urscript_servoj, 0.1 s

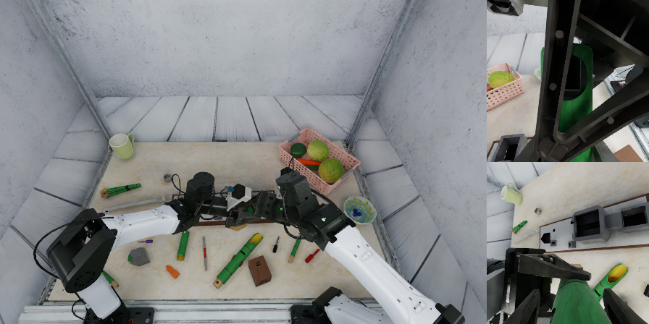R joints 34 59 58 -41 -6 46, 251 -117 246, 56 50 -66, 2 -81 -59, 61. L joints -44 99 58 24 47 15, 249 -107 214, -4 -98 -20, -100 5 -3, 39. Camera -127 -64 881, 65 0 -76, -1 -100 0
servoj([0.5887, 1.0363, 1.0197, -0.7113, -0.1122, 0.8103]) # right
rq_move(87) # right
servoj([-0.7618, 1.7285, 1.0051, 0.4242, 0.8260, 0.2596]) # left
rq_move(146) # left

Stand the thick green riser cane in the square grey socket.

servoj([0.5894, 1.0433, 0.9918, -0.6948, -0.1155, 0.8079]) # right
rq_move(90) # right
rq_move(255) # left
